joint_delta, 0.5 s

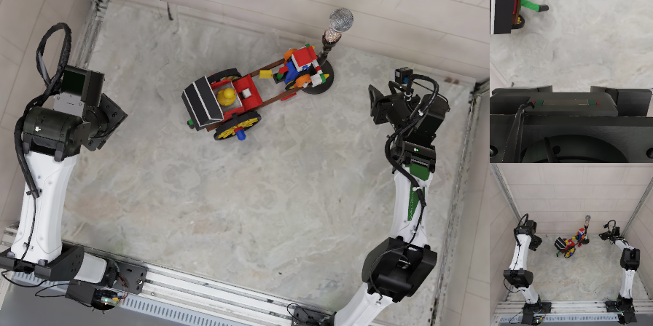R joints -5 132 109 -12 -28 -14, 635 -273 151, 75 41 -51, -45 89 5, 49. L joints 1 103 120 -90 -3 -63, 367 316 286, 29 5 -96, -85 47 -23, 45. Camera 236 -15 1139, 13 3 -99, 24 -97 0

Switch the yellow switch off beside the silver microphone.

R470457498483492477506 L500500500500500500515
